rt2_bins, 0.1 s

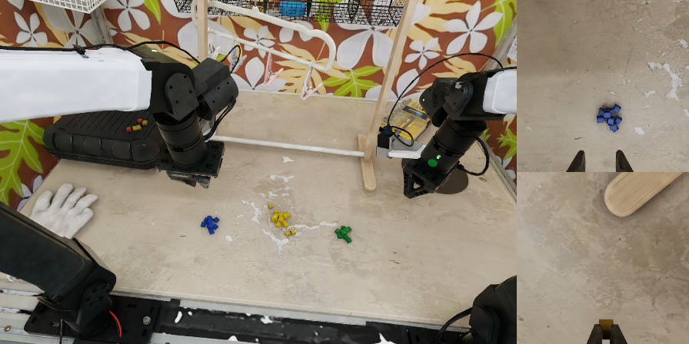R 286 -254 68, 5 9 -99, 75 -67 -2, 7. L 221 170 115, 22 -4 -98, -6 -100 2, 23. Camera -162 38 539, 70 4 -71, 9 -100 3

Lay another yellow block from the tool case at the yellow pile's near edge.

0 123 137 127 128 128 136 248 133 136 130 128 128 141 188
